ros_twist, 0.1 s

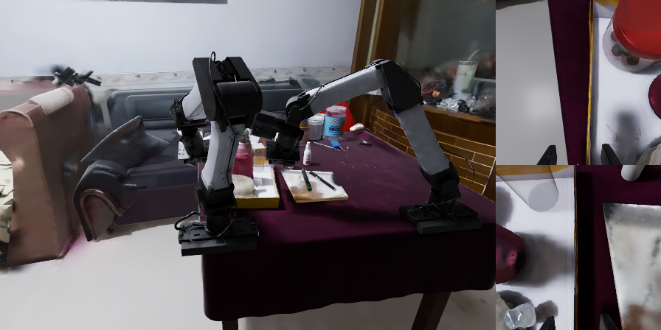R 226 104 92, 59 1 -81, -12 -99 -10, 34. L 272 358 95, 59 -11 -80, -10 -99 6, 35. Camera -588 315 458, 91 -12 -40, -13 -99 0

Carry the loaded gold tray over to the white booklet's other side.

right_twist: {linear: {x: 0.004, y: 0.005, z: -0.001}, angular: {x: 0.00, y: 0.00, z: 0.00}}
right_gripper: {position: 0.034}
left_twist: {linear: {x: 0.000, y: 0.000, z: 0.000}, angular: {x: 0.00, y: 0.00, z: 0.00}}
left_gripper: {position: 0.034}
